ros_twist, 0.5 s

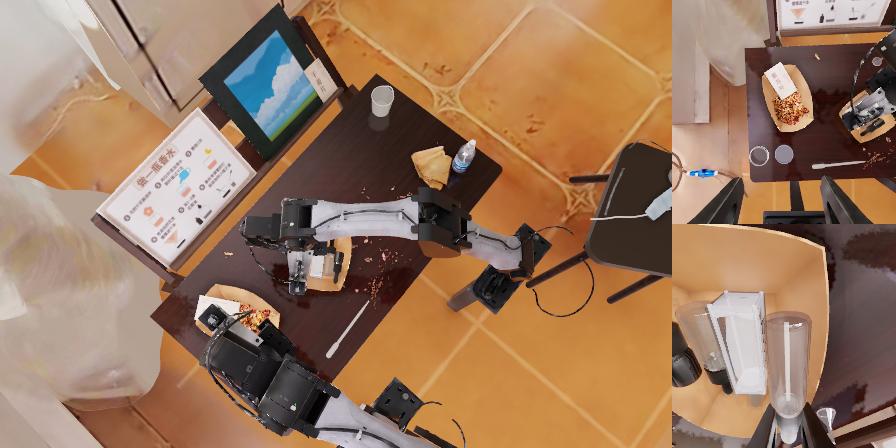R 376 42 53, 11 -13 -98, 80 60 1, 19. L 269 270 302, 46 -1 -89, -1 -100 0, 59. Camera 128 215 1230, 18 -20 -96, -75 -67 0

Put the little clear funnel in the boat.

right_twist: {linear: {x: 0.000, y: 0.000, z: 0.034}, angular: {x: 0.06, y: -0.04, z: 0.01}}
right_gripper: {position: 0.038}
left_twist: {linear: {x: 0.000, y: 0.000, z: 0.000}, angular: {x: 0.00, y: 0.00, z: 0.00}}
left_gripper: {position: 0.060}
